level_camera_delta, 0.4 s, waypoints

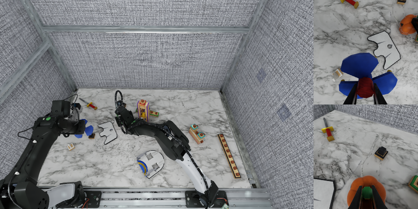R -217 798 582, -42 51 75, 87 -1 49, 14. L -383 692 416, 0 89 47, 100 0 0, 24. Camera 869, 0 77 64, 100 -1 0

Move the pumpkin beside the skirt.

R494499500501500503486 L500500500500500500476
